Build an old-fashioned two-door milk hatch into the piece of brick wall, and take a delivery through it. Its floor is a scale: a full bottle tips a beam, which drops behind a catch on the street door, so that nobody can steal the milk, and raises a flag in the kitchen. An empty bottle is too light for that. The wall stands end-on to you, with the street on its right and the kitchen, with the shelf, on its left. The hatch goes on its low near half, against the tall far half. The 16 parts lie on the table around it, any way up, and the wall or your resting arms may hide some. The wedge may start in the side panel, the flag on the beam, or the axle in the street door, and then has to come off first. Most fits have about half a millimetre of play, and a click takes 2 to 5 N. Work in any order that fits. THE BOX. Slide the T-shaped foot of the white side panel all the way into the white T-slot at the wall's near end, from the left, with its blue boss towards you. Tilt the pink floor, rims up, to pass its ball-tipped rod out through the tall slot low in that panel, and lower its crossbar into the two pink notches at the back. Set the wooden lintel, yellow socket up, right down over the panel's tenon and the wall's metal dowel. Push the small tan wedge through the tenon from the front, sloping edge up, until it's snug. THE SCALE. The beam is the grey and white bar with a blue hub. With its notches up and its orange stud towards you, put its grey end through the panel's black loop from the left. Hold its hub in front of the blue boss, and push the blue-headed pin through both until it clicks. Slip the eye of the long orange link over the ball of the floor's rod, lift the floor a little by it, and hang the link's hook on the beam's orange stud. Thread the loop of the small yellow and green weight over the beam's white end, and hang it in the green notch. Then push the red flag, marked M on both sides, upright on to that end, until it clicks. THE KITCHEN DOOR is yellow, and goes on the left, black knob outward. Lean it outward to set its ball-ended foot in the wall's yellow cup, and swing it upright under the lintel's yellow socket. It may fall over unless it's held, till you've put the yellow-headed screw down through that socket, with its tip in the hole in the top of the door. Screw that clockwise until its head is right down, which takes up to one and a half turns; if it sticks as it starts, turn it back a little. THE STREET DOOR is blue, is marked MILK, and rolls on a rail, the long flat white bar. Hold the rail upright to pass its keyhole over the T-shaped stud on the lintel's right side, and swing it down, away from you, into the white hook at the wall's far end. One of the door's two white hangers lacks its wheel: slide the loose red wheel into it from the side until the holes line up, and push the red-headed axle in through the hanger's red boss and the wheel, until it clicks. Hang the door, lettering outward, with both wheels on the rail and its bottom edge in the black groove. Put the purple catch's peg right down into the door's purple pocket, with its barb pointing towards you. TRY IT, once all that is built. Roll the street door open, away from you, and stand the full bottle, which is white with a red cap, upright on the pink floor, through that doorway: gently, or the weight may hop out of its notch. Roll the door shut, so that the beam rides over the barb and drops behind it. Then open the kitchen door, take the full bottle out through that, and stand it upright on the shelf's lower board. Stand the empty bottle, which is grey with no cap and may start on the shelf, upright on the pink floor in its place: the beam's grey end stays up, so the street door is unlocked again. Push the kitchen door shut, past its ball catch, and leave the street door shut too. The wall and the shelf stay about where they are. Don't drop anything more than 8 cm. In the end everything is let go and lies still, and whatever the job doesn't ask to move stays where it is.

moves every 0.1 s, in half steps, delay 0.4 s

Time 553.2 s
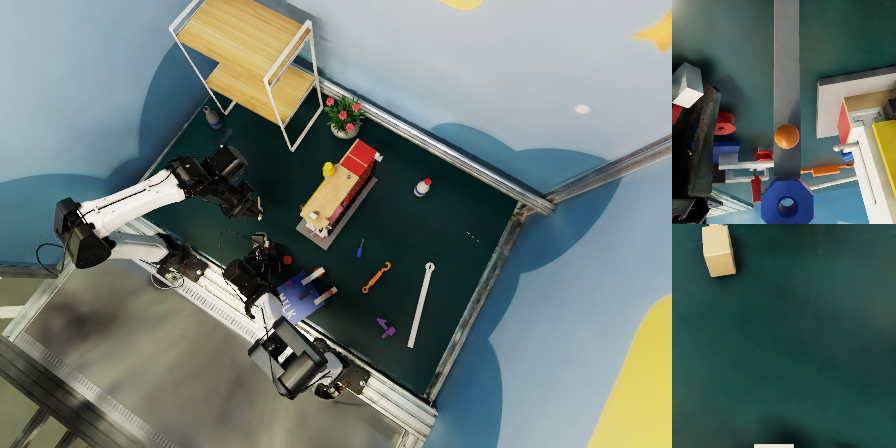C578 R445749285502561579600502496032 L445720302555578471563484576010

R496488505
R496490505
R496490505
R496490505
R495490503
R497492502
R497494502
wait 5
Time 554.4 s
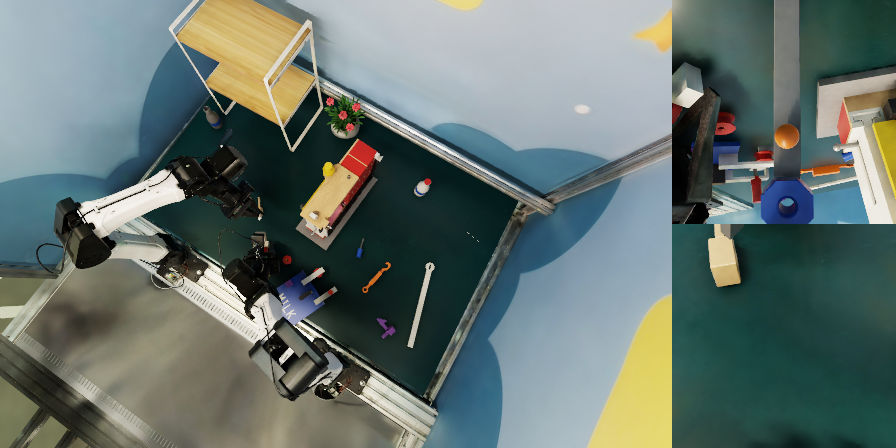C578 R444748285502560580600503496032 L445720302555578471563484576010

R506492475498502497500 L506488487490508488491
R509482451496504493500 L509476473481516477491
R505458440500498496500 L511468465474522469491
R499446434505492497500 L508466464471522466491
R503456441507492496500 L505470466471522469491
R509466466514484496500 L504472465468522468491
R514474489522474493500 L501474461464524469491
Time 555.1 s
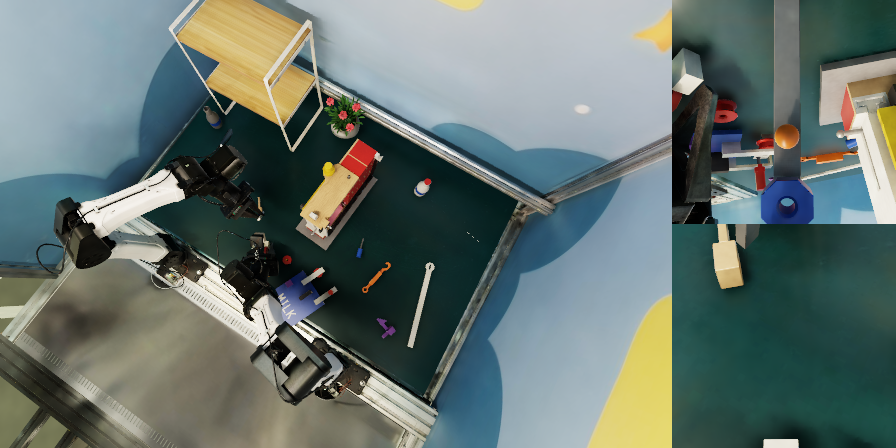C578 R443744283501560580600503497032 L446718300558574466565484574010

R520478502528464492500 L503478463463522471491
R512468511533456496500 L502480466463522471491
R510460515538452500500 L501484471466518476491
R504454514540446500500 L502486477468514480491
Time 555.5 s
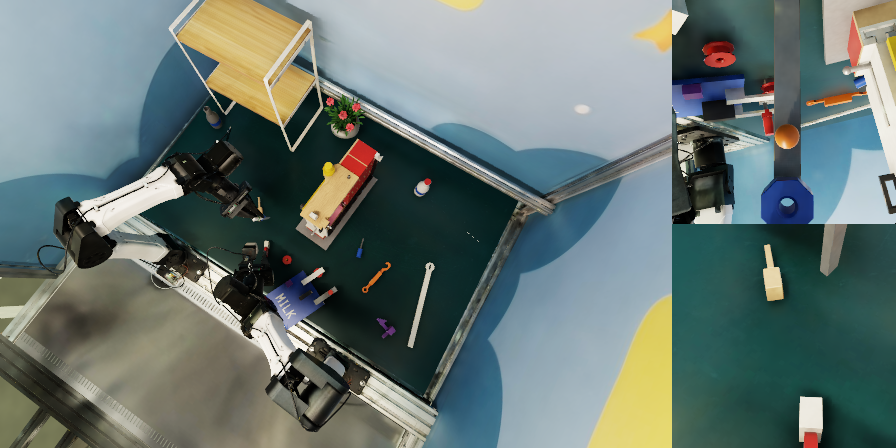C578 R442734276493555583600506504032 L447713297565560454568480570010

R502454511542444499500 L501490483475510487491
R500454507544440498500 L500490488483506492491
R500452504546440497500 L499492491487502494491
R502454499546438497500 L500494496488502496491
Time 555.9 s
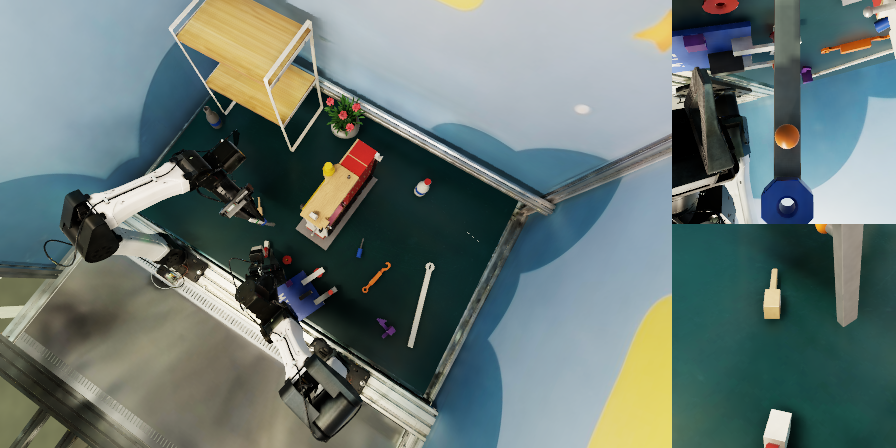C578 R447732277480546587598502522032 L448711294567546441572479566010

R506458498546438497500 L500494496489500498491
R506470494540440496500 L500496496489500498491
R496484486530450495500 L500498496490500499491
R491490482523460495500 L498500497491500501491
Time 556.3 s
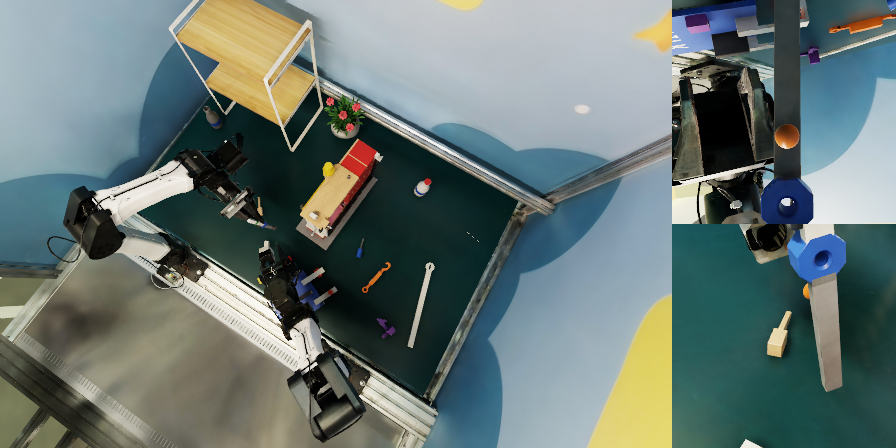C578 R452729280463534587592497540032 L448710293567541438573479565010

R492496484517470496500 L499504498494500502491
R499506487512476497500
R504512491508484497500
R504510491505486497500
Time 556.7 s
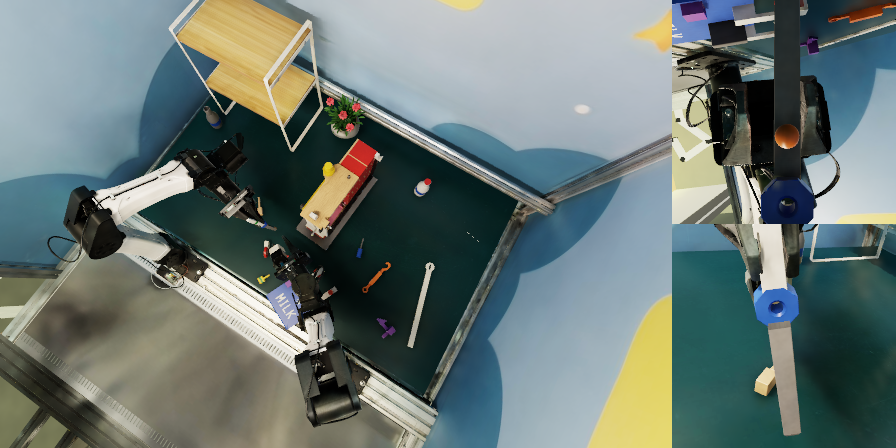C578 R458724284447520582582489556032 L448709292567538437573479565010

R505508492505488497500
R508508497505490497500
R507510500506490498500
R501510497503492498500
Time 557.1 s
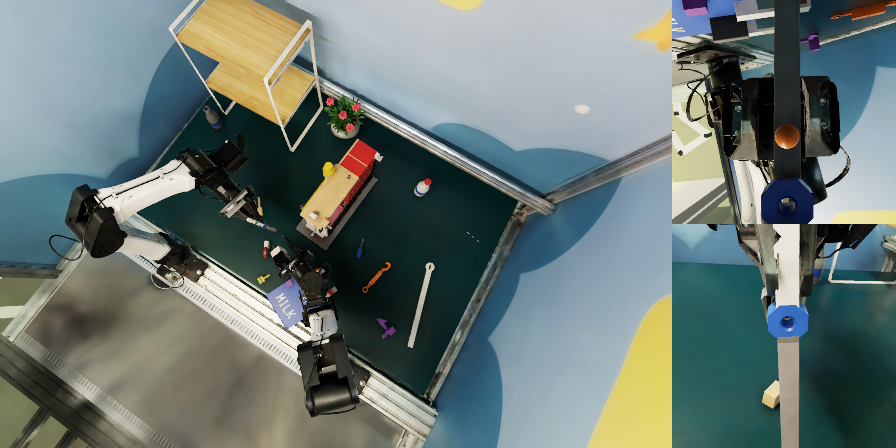C578 R458723283439515578576484563032 L448709292567536436573481566010

R498506497504492500500
R494502494504494500500
R495502496504494500500
R496504498
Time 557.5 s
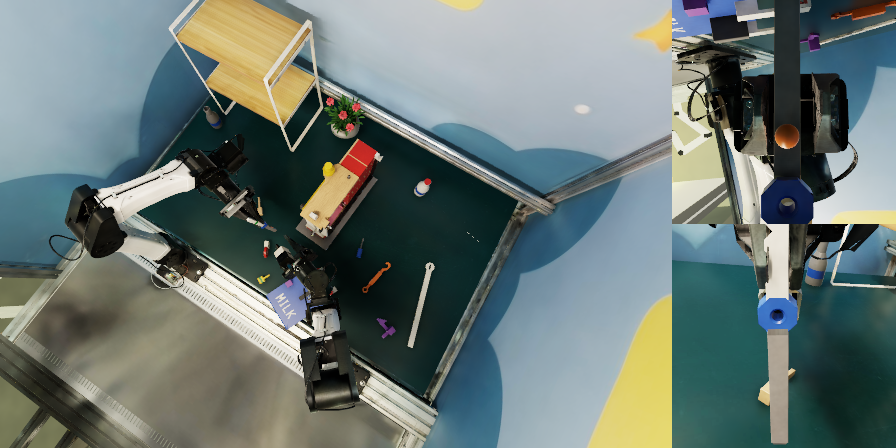C578 R460723284437514576574483565032 L448709292567536435573481566010

R496506498
R498506497
hold
hold
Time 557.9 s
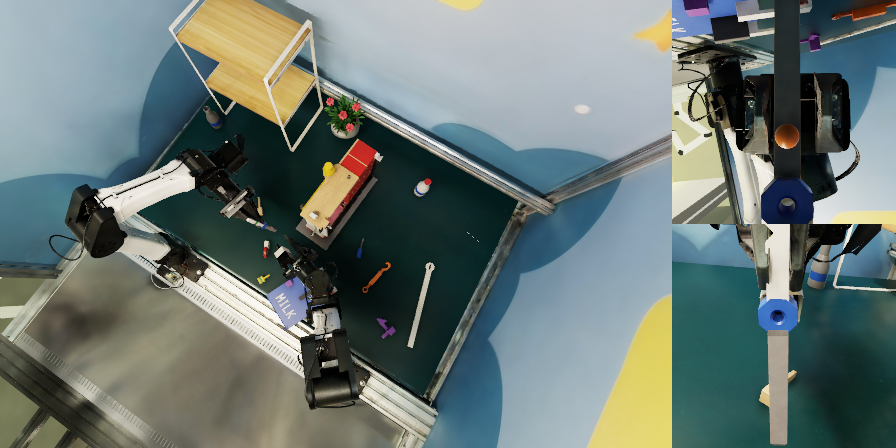C578 R460723284435513575573482566032 L448709292567536435573481566010

hold
hold
R502504499
R500504500
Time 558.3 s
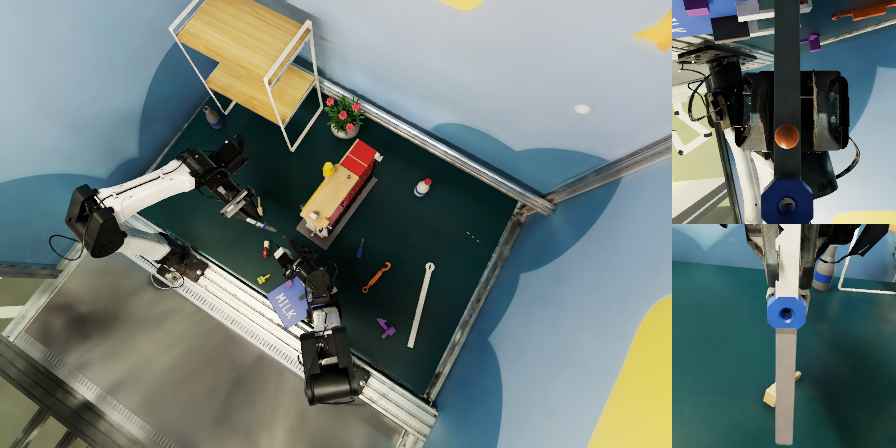C578 R460723283434512574572481567032 L448709292567536435573481566010

R489508516498504501500
R478512533500508504500
R470514545500508504500
R467506542503508505500
R475494535503506505500
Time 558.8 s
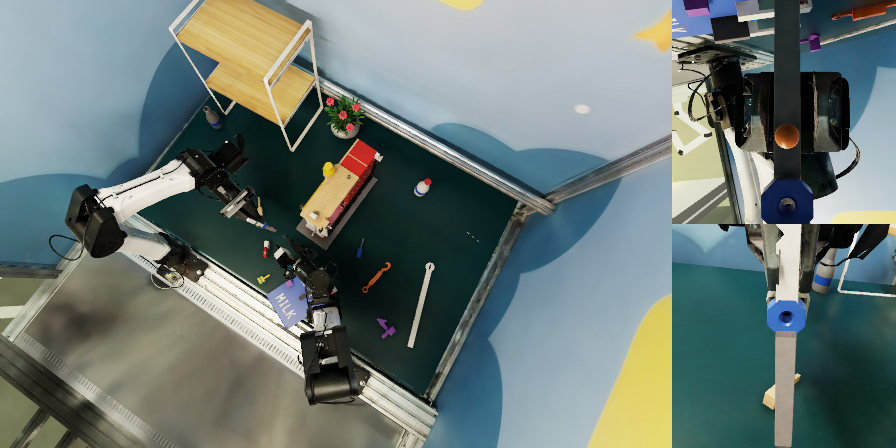C578 R460723283434512574572481567032 L448709292567536435573481566010

R480492529503506505500
R482494523500504504500
R482498521
R485498514
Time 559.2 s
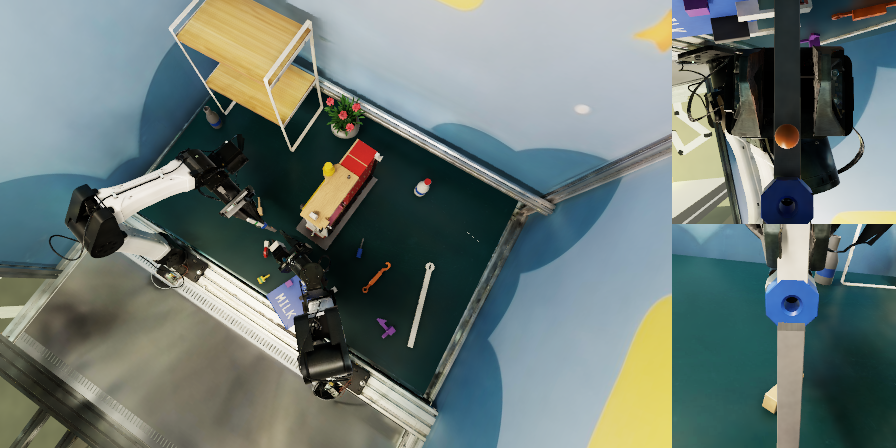C578 R456728288434514574572482567032 L448709292567536435573481566010

R487500513
R485502514
R484502515
R484502515
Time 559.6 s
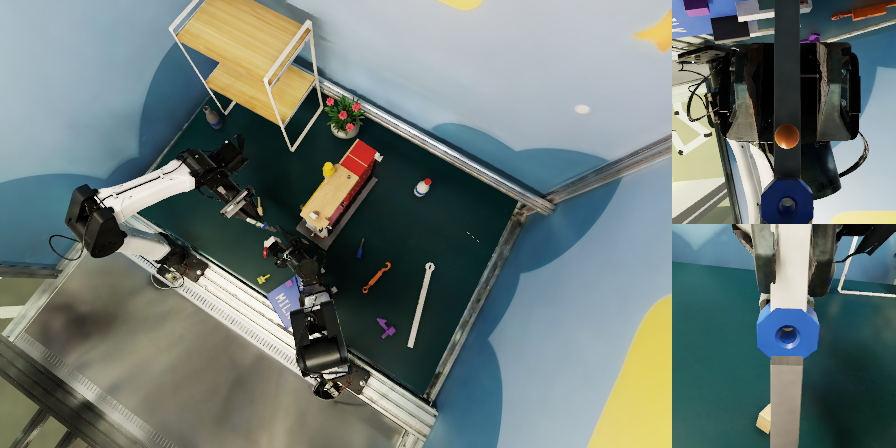C578 R453727292435512575573481566032 L448709292567536435573481566010

R489502509
R493504507
R496504505
R496504505
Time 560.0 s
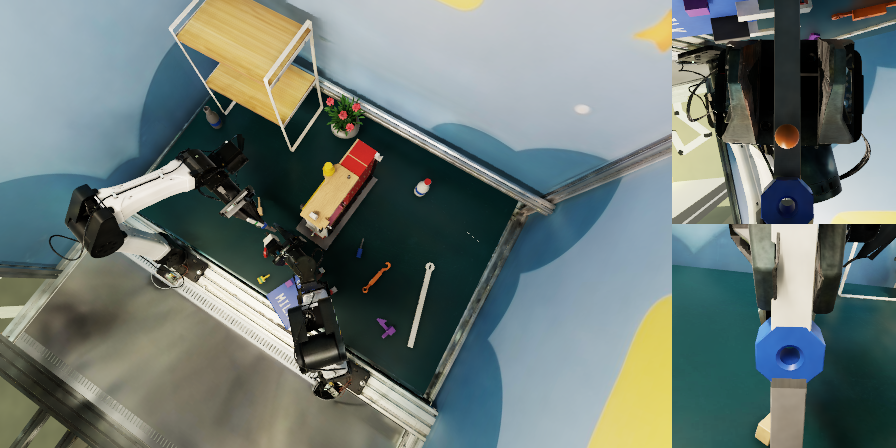C578 R452727294435511575573480566032 L448709292567536435573481566010

R495506503
R495506503
R495506503
R498506501
hold
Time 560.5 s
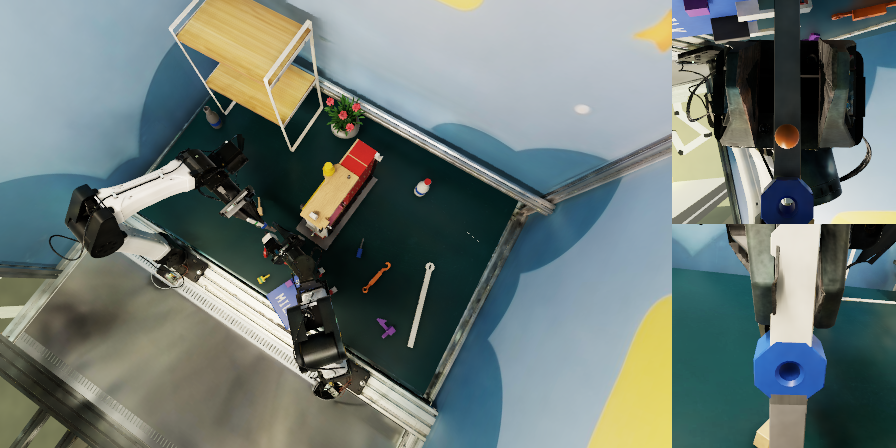C578 R451727294435510575573480566032 L448709292567536435573481566010

hold
hold
hold
hold
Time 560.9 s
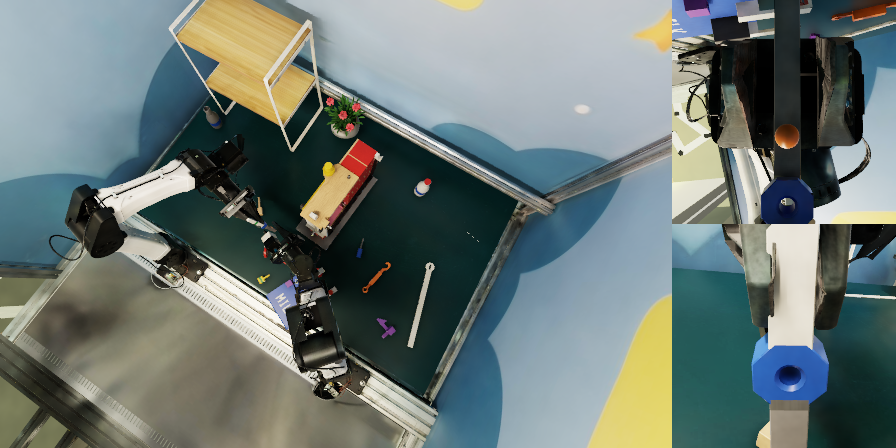C578 R450727295436511576574482565032 L448709292567536435573481566010

R501500502502498499484
R504498502502498499484
R504498502502498499475
R504496502503498501483
R501496502503498501491
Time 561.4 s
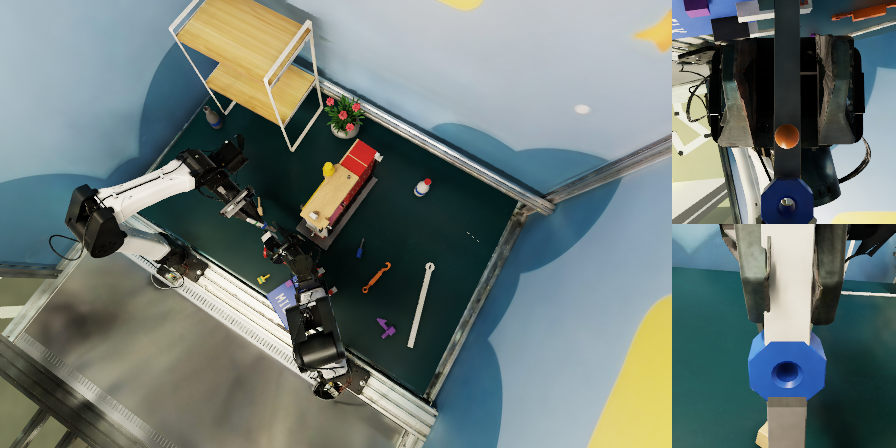C578 R451727295436512576574483565032 L448709292567537435573481566010

R500496500503498501491
R499494498503498501491
R499494498
R499494498
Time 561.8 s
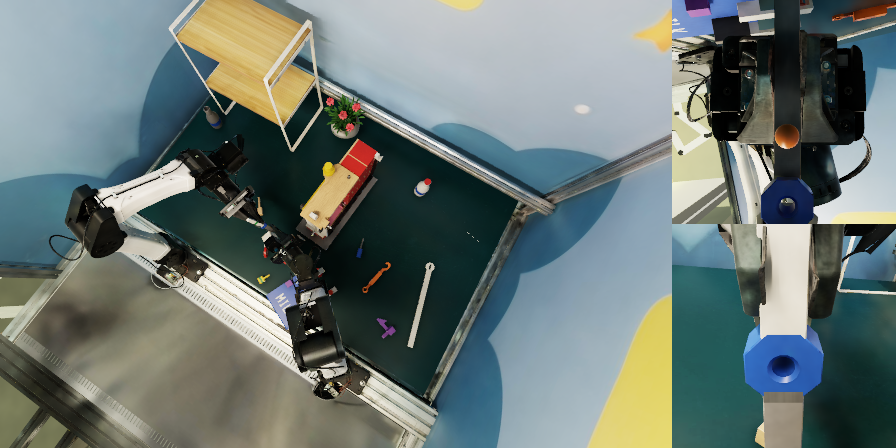C578 R451728295436512576574483565009 L448709292567537435573482566010

R499494498
R499494498
R499496498
R499496498
R499496498
R499496498
R499496498
R499496498
R499496498
R499496498
R499496498
R499496498
R499496498
R499496498
R497496499
R499496498
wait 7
L498498501501500502519
L497494499501500502519
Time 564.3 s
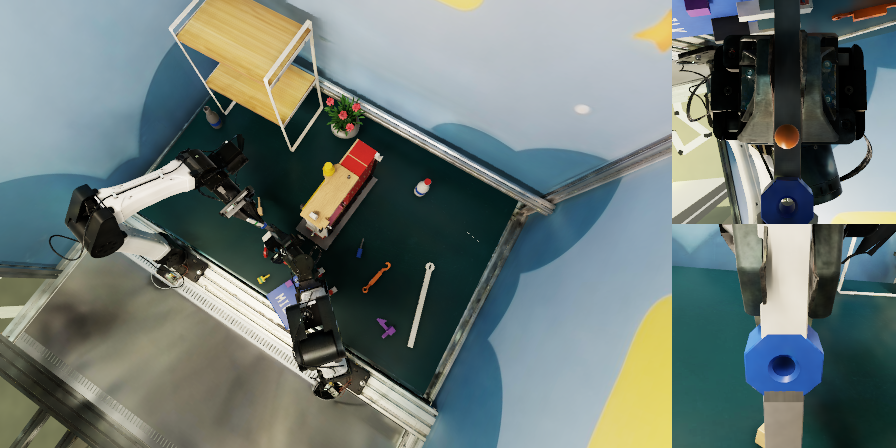C578 R451728295436512576574482565009 L448709292567536435573482566009

L498496501501500502516
R508510505493506497491 L498496501
R509516506492506495491 L498496501
R509516506491506496491 L498496501
R508514505493506497491 L498494501
R505510504494504499491 L498496501
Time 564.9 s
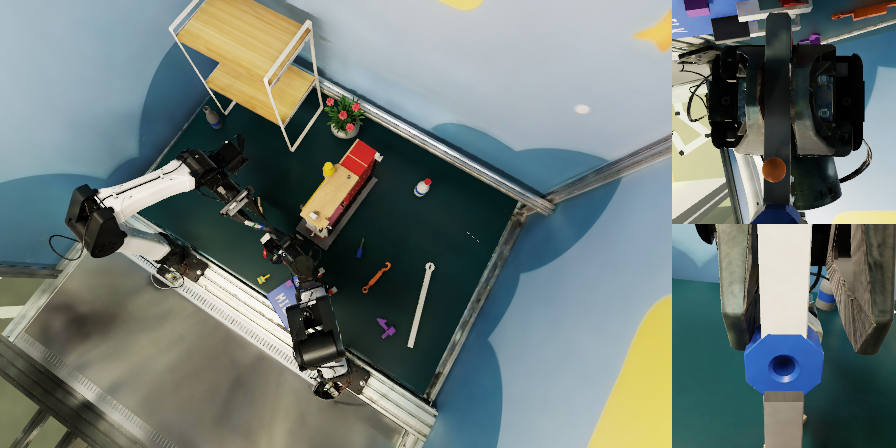C578 R450725294433508574572481567009 L448709292567536435573481565027

R505504504 L498496501
R505500504
R502498503
R501496502
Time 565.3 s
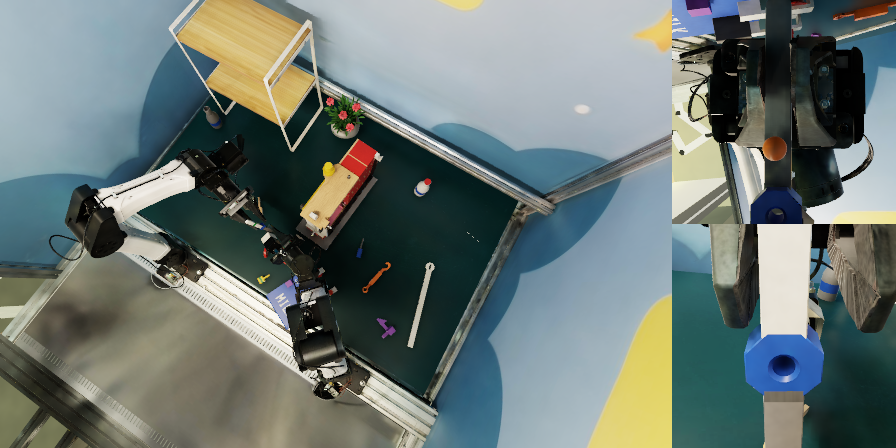C578 R450727294434511574572482567009 L448709292567537435573481565027

R501496502
R501496502
R501496502
R501496502
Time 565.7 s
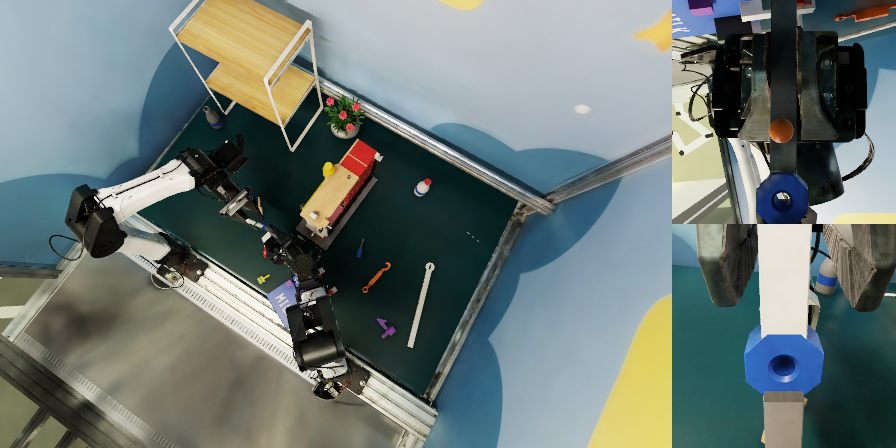C578 R450728294435512575573483567010 L448709292567537435574482565027

R499496503
R498496501
R498496501
R498496501
R498496501
R498496501
R498496501
R498496501
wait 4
L499504503510496512500
L498510504519492526500
L496506505530488536500
L495502503535486540500
L494502502537486543500
L490506504535484544500
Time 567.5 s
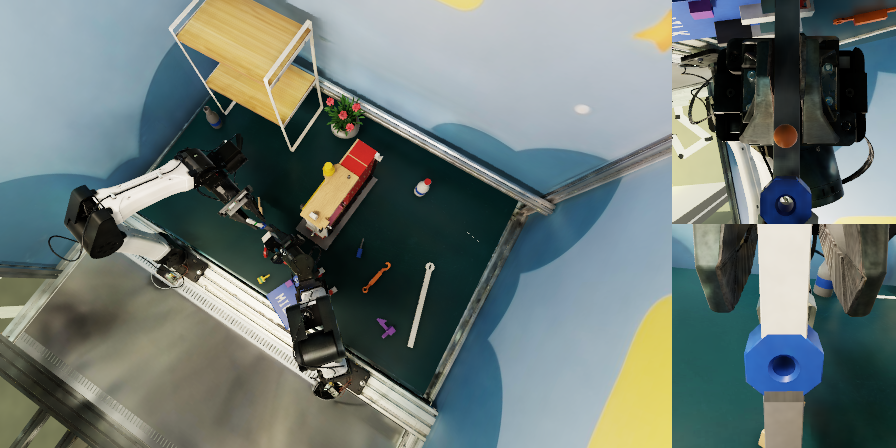C578 R450727295435511575573482566010 L447709292566540437573482566027

L490508506535482544500
L486510509535482544500
L486506509534482542500
L486502509535484540500
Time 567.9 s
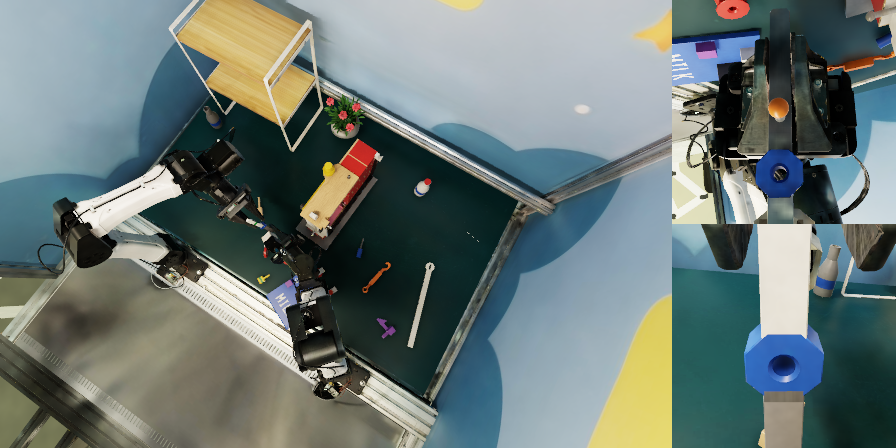C578 R450727295435511575573482566010 L447706293562560449573480566027

L489500505531486535500
L492498503529488531500
L497500502526490526500
L502502499521494522500
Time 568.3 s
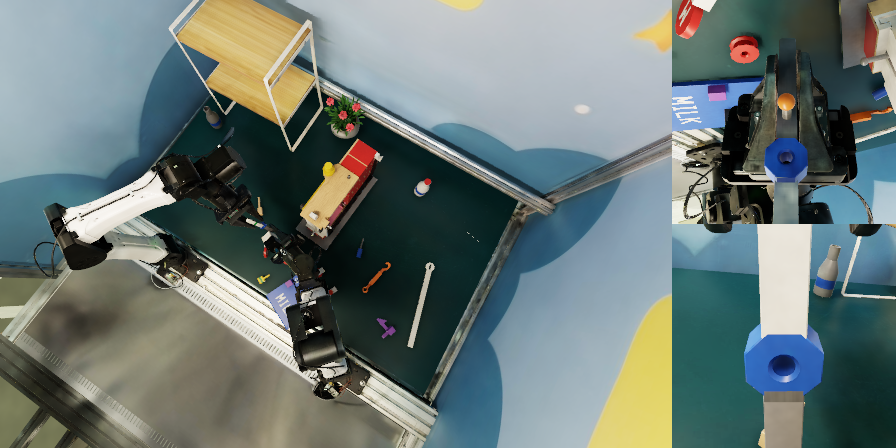C578 R450727295435511575573482566010 L446705292552578465573482566027

L502512503513494518500
L500520504507494515500
L499522506503496512500
L502520503502498511500
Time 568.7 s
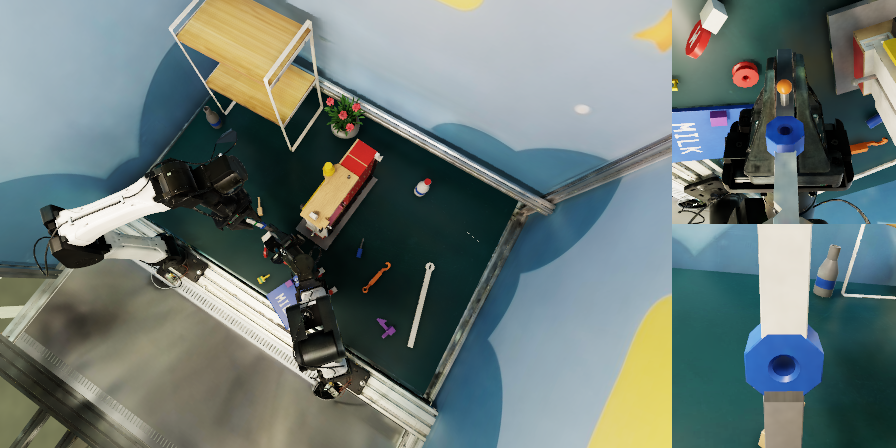C578 R450727295435511575573483566010 L446701291544587478573479565027

L504518502501498509500
L506518501501500509500
L504514500
L504506500
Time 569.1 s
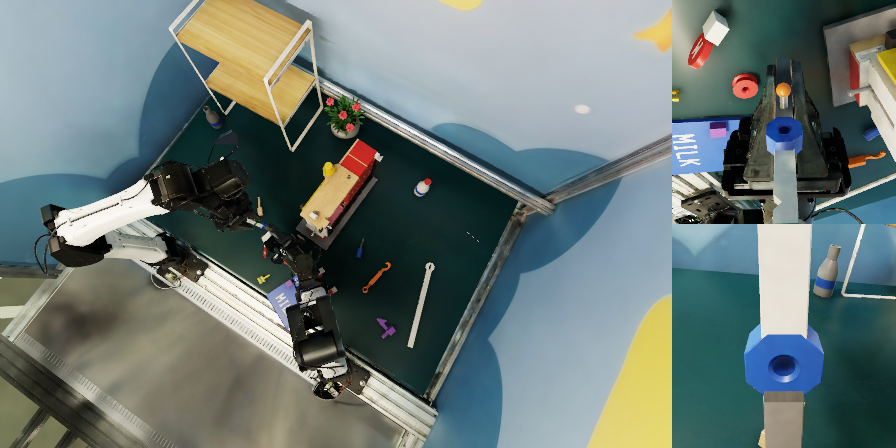C578 R450727295435511575573483566010 L446701292542589483572479566027

L502500499
hold
hold
hold
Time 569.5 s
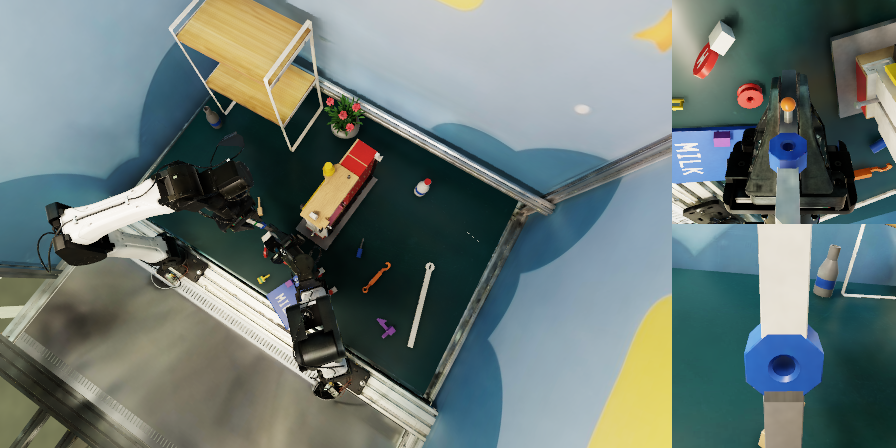C578 R450727295435511575573483566010 L446703292538591483573482566027

L500502500499500498473
L500502500499500498473
L500502500500500500489
L501502502500500500491
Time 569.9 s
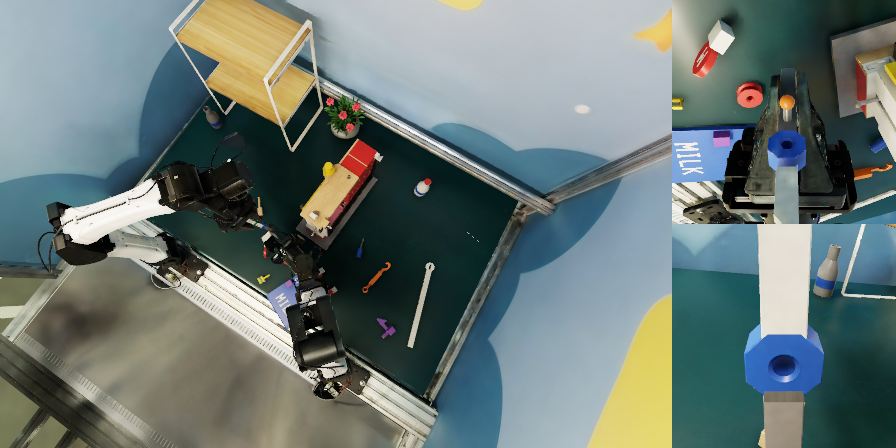C578 R450727295435511575573483566010 L446703292538591483573482566027

L499502503500500500491
L500502500500500500491
R499500498500500500516
R496500498502500499516
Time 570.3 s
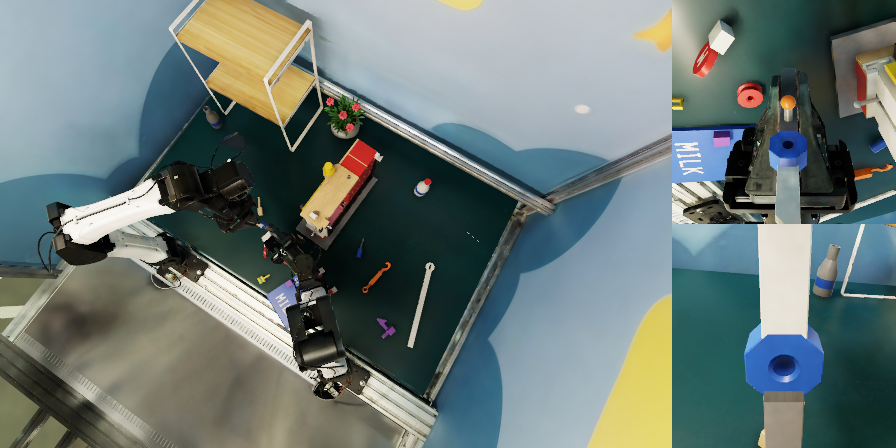C578 R450727295435511575573483566010 L446703292538591483573482566010

R496500498502500499514
hold
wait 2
R499504498
R501504497
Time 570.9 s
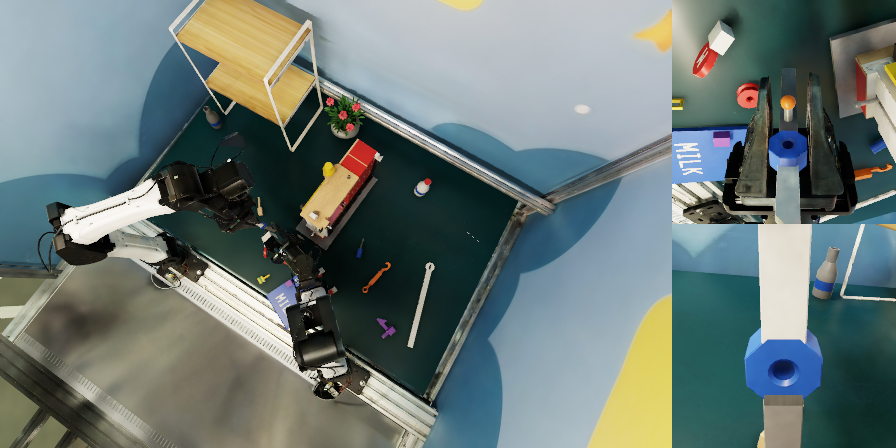C578 R450727295435510575573482566024 L446703292538591483573482566010

R499504498
R499504498
R499504498
R501504497
R501504497
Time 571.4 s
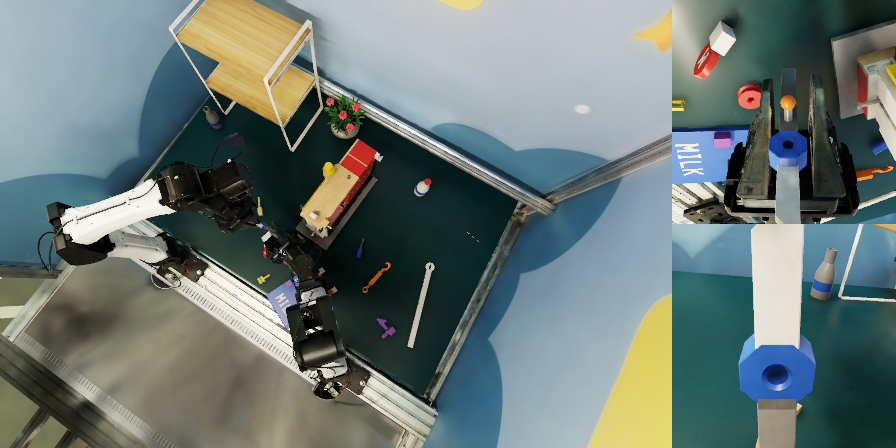C578 R450727295435510575573482566024 L446703292538591483573482566010

R501504497
R501504497
R501504497
R501504497
hold
R501504497
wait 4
R514500484497500499500 L504498502505512490491
R527498468 L507496503512526481491
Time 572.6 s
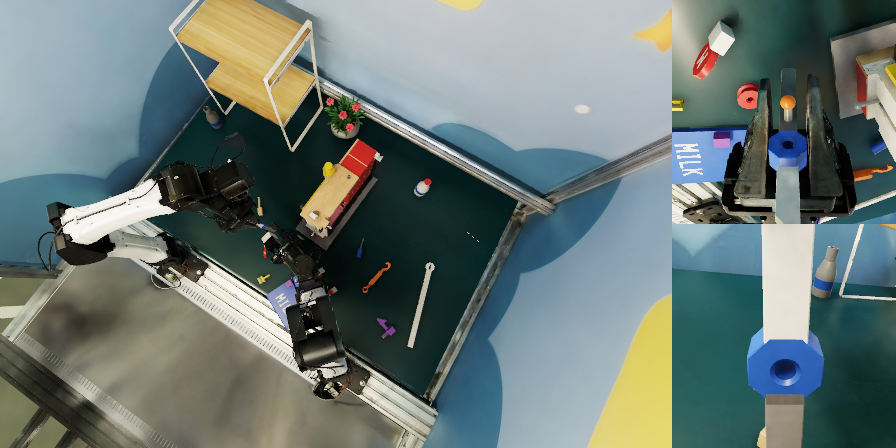C578 R450727295435511575573482566024 L446703292538591483573482566010

R549502455490504499500 L508492502516534473491
R563500453486508500500 L509482499518538469491
R561504459484510501500 L510478501517534470491
R561518466472518501500 L510480501520538468491
R562534470461524501500 L508484502522542467491
R571536474452532502500 L507486500524546463491
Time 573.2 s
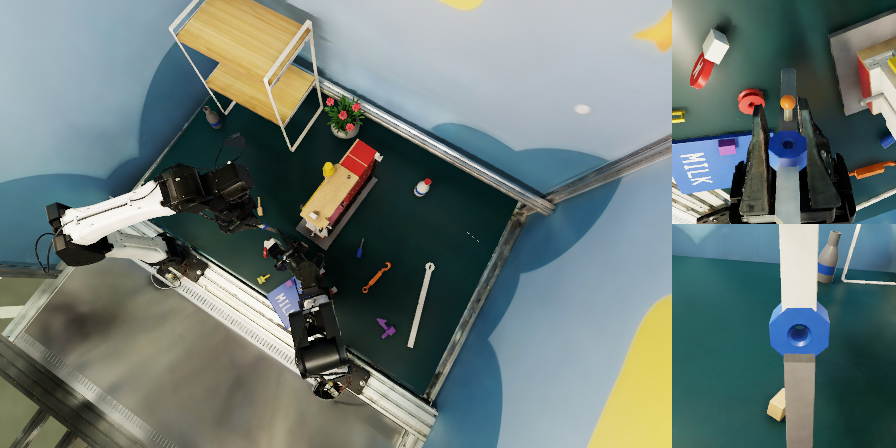C578 R455729289437514576574484565024 L446705292540590483578476558010

R580540473448538500500 L507482500528548461491
R585544470443542500500 L509480499531548459491
R588554463439544501500 L512478500533548458491
R591558461437544502505 L513476499534548457491
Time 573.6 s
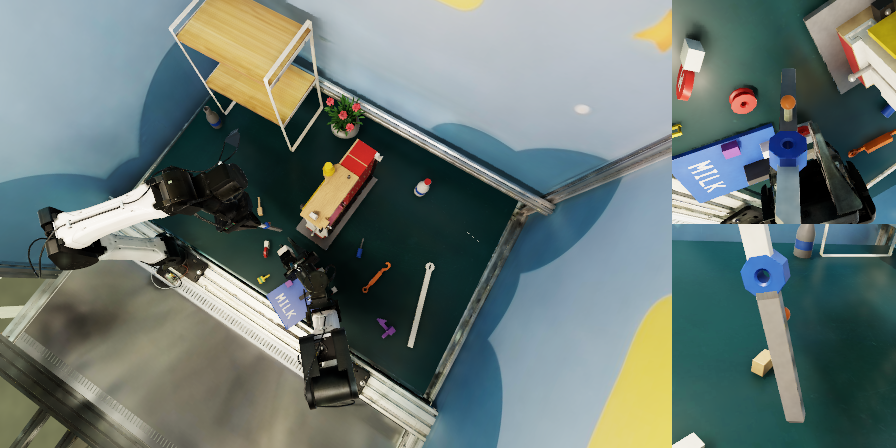C578 R463728283442519579578487561024 L446705291547587482583464544010

R589554460438544504505 L514476500535548459491
R585544465443542503500 L514476500537546458491
R579528469448542504500 L513476501539546456491
R578520470451542505500 L513474501540546455491
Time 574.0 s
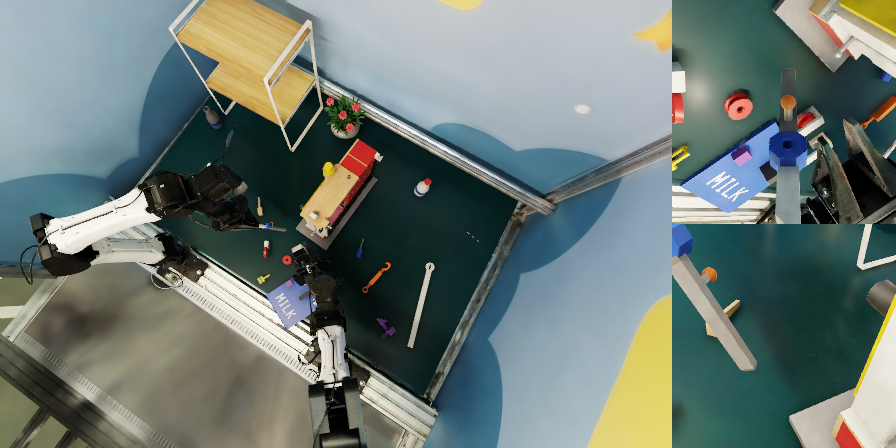C578 R475727280459535584589497545025 L445706291556581481583447519010

R578518467453542504500 L514472500541544457491
R578516467453542504500 L515470502543544456491
R577514465453542504500 L515472502545544455491
R576510463456540505505 L514472503546542457491
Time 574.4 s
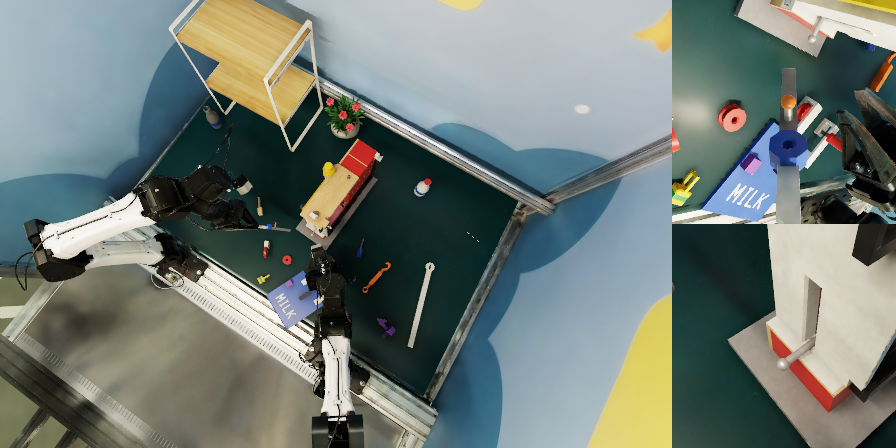C578 R488731275475554581596506526029 L445706291563575480575435494010

R576510463456540505505 L514470500548542456491
R576512466457540503500 L514466500549540455491
R573510470460540504500 L514466500549540455491
R566504477464536504500 L513466501549538455491
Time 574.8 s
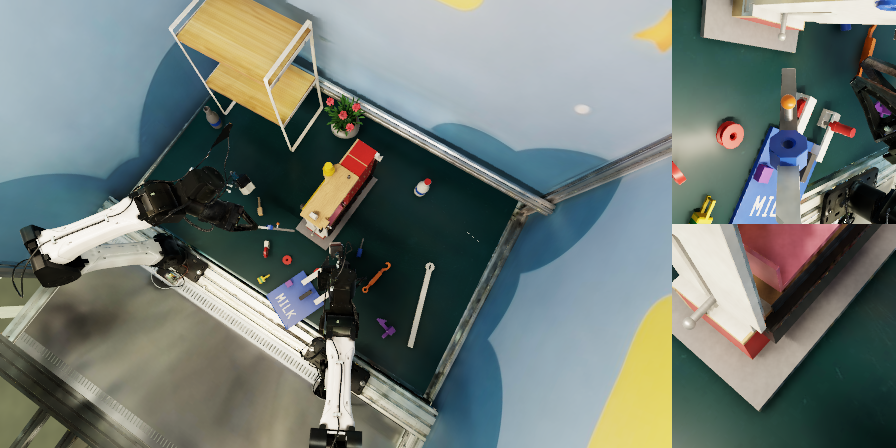C578 R499732272491568573600509505030 L445707291570569479562428469010

R560498483472532504500 L515466502552538455491
R539498487479522504500 L513466501552538455491
R522500486486514504500 L513466501554536454491
R509500487490508504500 L513464501554536454491
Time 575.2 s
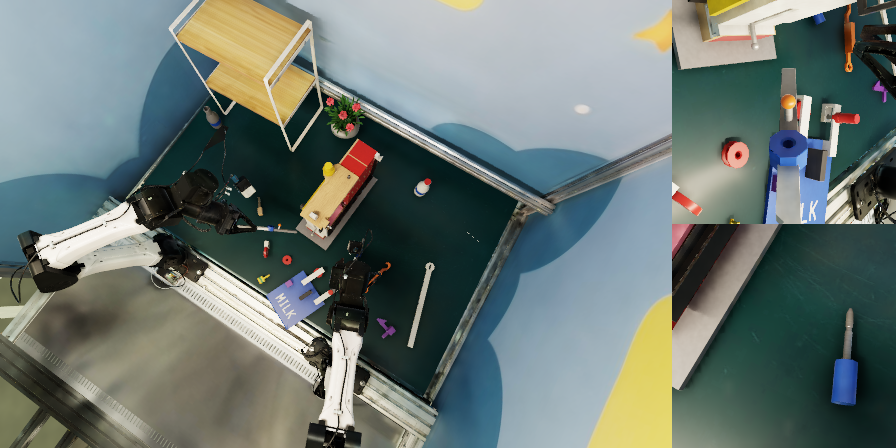C578 R511732270503580560599508485033 L445707290576562479544428446010

R506498491493508504500 L512464500555534456491
R507496493495508503500 L512462500555534456491
R507496496497506502500 L512462500557532455491
R506496498497506502500 L510464501557532455491
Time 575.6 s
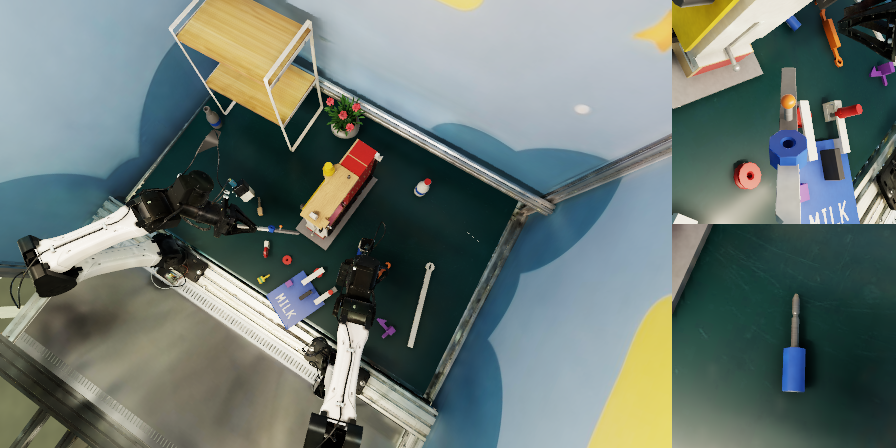C578 R516732269508584553597506476033 L445707290580555478524436427010

R504496500 L510462501557530455491
L509462499558530456491
L509460499559530455491
L508460497559528455491
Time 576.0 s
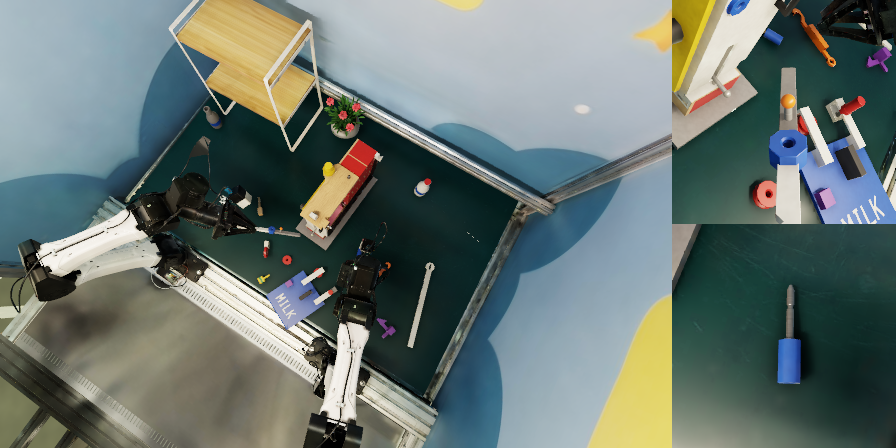C578 R516732268508585552596507474033 L445707290585548478505450413010

L506462498559528455491
L506462498559526455491
L506462498562526456491
L505462497562526456491
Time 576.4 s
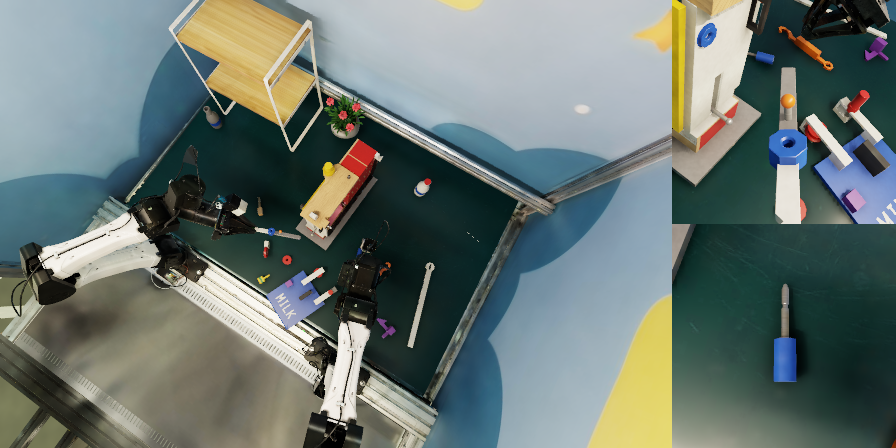C578 R517732268508586550596507472033 L445707290588542477491468406010

L505462497562524456491
L503462498562524456491
L502462496562522456491
L502462496563522458491
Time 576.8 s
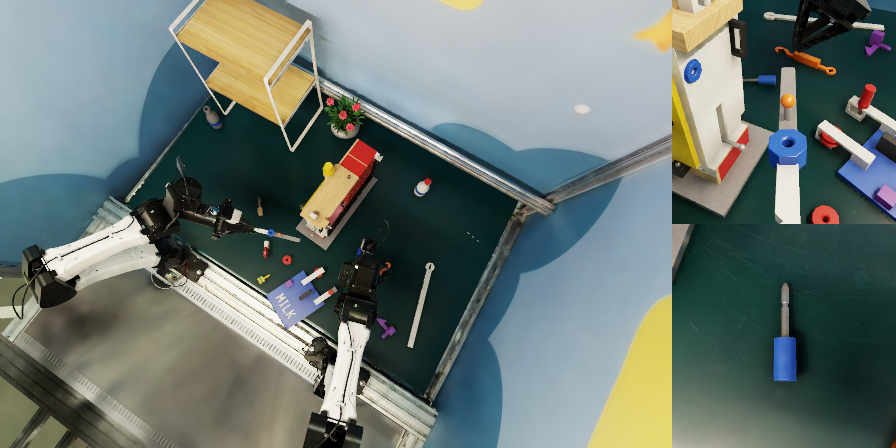C578 R517732268508586550596507472033 L446707290591535476476495403010

L501462494563520458491
L500462496563520458491
L500464496563518458491
L500466496563518458491
